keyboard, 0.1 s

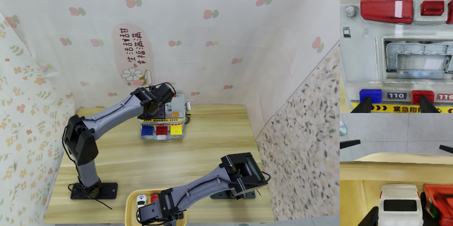R 0 865 74, 0 100 0, -100 0 -10, 49. L -74 739 479, -3 91 42, 100 1 4, 63. Camera 898, 0 84 55, 100 0 0

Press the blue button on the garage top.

L> a2 r10 s6 i1 e1 l1 x1
